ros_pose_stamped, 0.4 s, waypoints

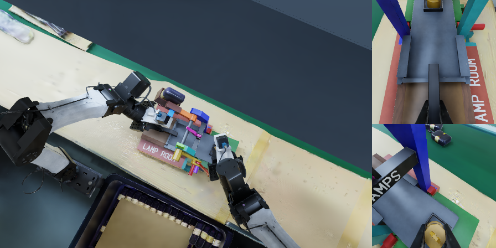R 274 -32 105, 60 51 -61, 65 -76 0, 23. L 264 168 68, 4 -70 -71, -100 -7 1, 14. Camera 64 -26 1053, 24 12 -96, 45 -89 0
right_pose: {position: {x: 0.2737, y: -0.0318, z: 0.1049}, orientation: {x: -0.842, y: -0.311, z: -0.412, w: 0.153}}
right_gripper: {position: 0.0235}
left_pose: {position: {x: 0.2637, y: 0.1685, z: 0.0680}, orientation: {x: 0.678, y: -0.630, z: 0.274, w: 0.261}}
left_gripper: {position: 0.0139}

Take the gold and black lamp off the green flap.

right_pose: {position: {x: 0.2736, y: -0.0317, z: 0.1049}, orientation: {x: -0.842, y: -0.312, z: -0.412, w: 0.153}}
right_gripper: {position: 0.0000}
left_pose: {position: {x: 0.2637, y: 0.1686, z: 0.0680}, orientation: {x: 0.678, y: -0.630, z: 0.275, w: 0.261}}
left_gripper: {position: 0.0000}
